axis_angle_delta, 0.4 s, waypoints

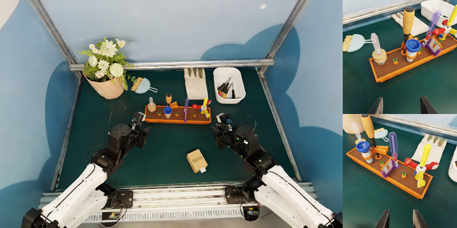R 261 -167 186, 79 42 -46, 47 -88 0, 30. L 276 147 185, 77 -45 -46, -51 -86 -1, 42. Camera -88 44 935, 49 -2 -87, -3 -100 1

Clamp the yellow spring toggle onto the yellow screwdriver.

done
